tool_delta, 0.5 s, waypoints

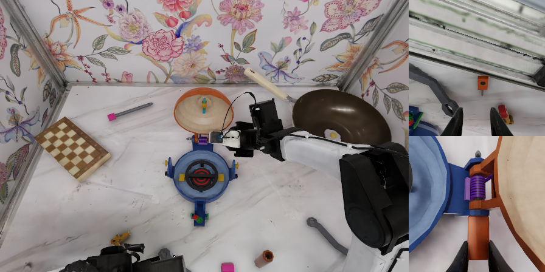R 80 637 437, -56 70 45, 4 -52 85, 24. L -123 635 56, -1 98 17, -95 4 -30, 33. Camera 696, 1 81 58, 100 -1 0

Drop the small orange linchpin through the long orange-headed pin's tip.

R500500500500500500476 L502508502497501499501
